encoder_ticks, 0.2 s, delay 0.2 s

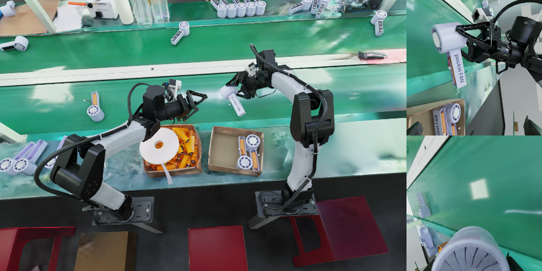R joints 8 117 90 -33 -40 40, 469 -135 135, 29 70 -65, -21 -62 -76, 58. L joints -29 90 50 21 35 -64, 344 8 213, 41 -87 -27, -13 -34 93, 91. Camera -151 3 899, 46 0 -89, -4 -100 -2
2136,3377,3072,1672,1588,2498,58,1716,3068,2613,2285,2441,1319,91

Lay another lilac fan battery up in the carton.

2175,3262,2925,1828,1473,2818,17,1677,3039,2477,2546,2319,1227,92
